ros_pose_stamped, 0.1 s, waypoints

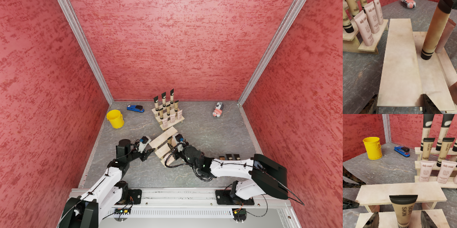R 251 37 179, 75 62 -25, 63 -77 -1, 50. L 251 166 118, 59 -68 -43, -75 -66 0, 51. Camera -120 50 894, 63 -1 -78, 0 -100 1
right_pose: {position: {x: 0.2508, y: 0.0375, z: 0.1788}, orientation: {x: -0.746, y: -0.261, z: -0.575, w: 0.211}}
right_gripper: {position: 0.0498}
left_pose: {position: {x: 0.2514, y: 0.1656, z: 0.1182}, orientation: {x: 0.769, y: -0.349, z: 0.488, w: 0.223}}
left_gripper: {position: 0.0513}

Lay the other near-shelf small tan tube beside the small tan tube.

right_pose: {position: {x: 0.2698, y: 0.0514, z: 0.1646}, orientation: {x: -0.752, y: -0.264, z: -0.569, w: 0.204}}
right_gripper: {position: 0.0510}
left_pose: {position: {x: 0.2511, y: 0.1658, z: 0.1183}, orientation: {x: 0.769, y: -0.349, z: 0.487, w: 0.222}}
left_gripper: {position: 0.0435}
